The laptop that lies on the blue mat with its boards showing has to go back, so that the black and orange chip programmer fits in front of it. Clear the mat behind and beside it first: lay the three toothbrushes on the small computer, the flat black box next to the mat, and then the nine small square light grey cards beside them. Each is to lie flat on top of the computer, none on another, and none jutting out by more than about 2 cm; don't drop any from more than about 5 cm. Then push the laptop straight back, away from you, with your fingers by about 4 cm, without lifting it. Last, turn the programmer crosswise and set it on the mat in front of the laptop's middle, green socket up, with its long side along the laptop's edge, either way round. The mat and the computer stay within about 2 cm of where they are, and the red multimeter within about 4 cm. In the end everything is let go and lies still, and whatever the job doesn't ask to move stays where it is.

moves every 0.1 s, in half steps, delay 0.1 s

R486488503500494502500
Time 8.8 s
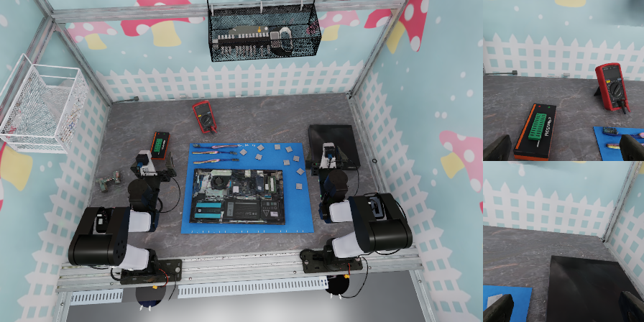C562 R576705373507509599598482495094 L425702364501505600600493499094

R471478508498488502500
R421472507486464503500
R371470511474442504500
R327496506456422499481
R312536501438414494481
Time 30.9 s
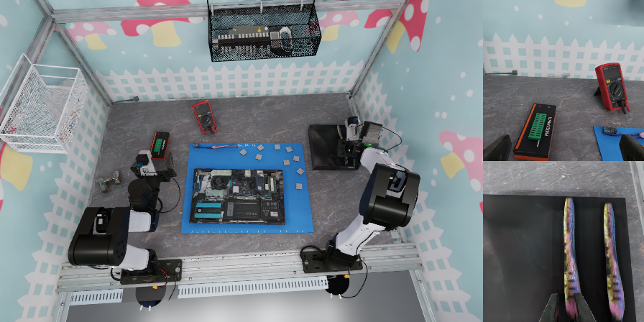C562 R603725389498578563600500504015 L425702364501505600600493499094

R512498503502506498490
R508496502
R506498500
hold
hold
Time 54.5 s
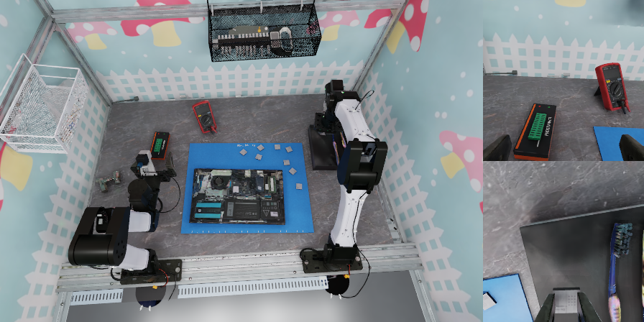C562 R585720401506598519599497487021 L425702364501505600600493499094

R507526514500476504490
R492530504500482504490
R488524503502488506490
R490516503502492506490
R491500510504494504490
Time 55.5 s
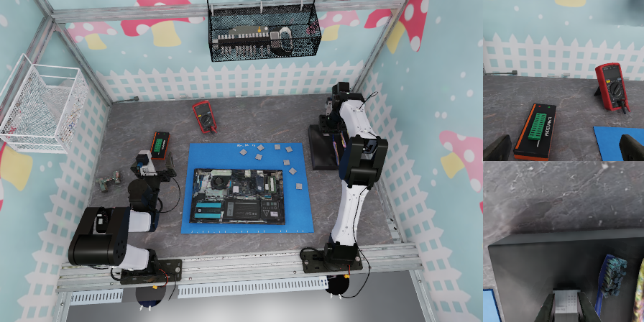C562 R589726403503598518600498497021 L425702364501505600600493499094

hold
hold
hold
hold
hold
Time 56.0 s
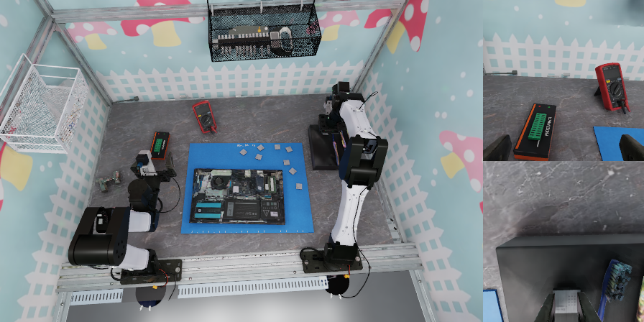C562 R588726404501598519600499499021 L425702364501505600600493499094

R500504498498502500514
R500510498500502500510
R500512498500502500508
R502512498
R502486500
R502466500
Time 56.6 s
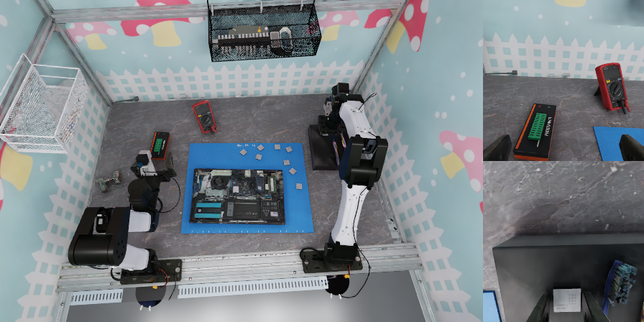C562 R588727403501598518600499499031 L425702364501505600600493499094

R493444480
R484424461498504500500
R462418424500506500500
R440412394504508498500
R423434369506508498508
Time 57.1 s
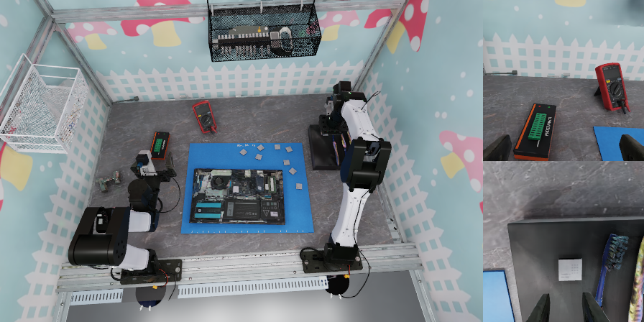C562 R586720396501599516600500498031 L425702364501505600600493499094

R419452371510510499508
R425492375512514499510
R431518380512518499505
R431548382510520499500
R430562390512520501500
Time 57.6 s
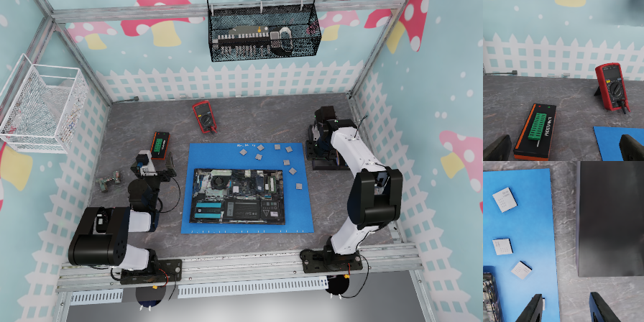C562 R568718365500599515600500498043 L425702364501505600600493499094

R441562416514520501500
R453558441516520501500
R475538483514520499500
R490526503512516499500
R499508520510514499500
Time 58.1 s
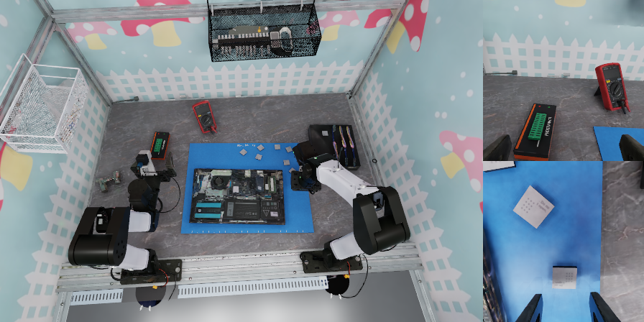C562 R558732345501599514600500494043 L425702364501505600600493499094

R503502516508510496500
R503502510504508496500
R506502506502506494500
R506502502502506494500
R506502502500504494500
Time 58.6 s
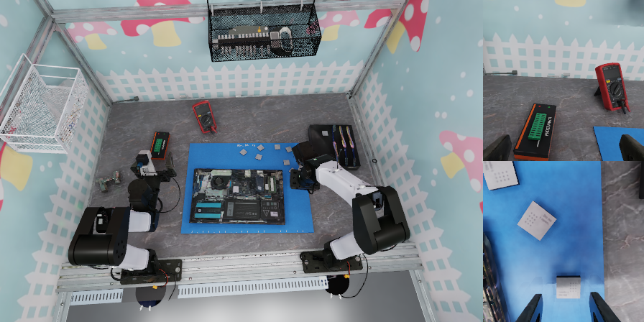C562 R557733347501598518600501491043 L425702364501505600600493499094

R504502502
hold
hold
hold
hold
